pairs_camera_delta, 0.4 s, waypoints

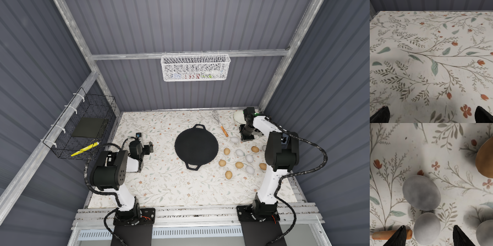R 379 93 983, 8 47 88, 3 88 -48, 51. L -271 134 983, -8 -36 93, 100 -6 6, 93. Camera 890, -2 -64 -77

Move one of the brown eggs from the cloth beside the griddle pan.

R: position x=+121 y=-70 z=+57 rotation rx=+6.4 ry=+9.0 rz=+14.8 grip=+1 | L: position x=+0 y=+0 z=+0
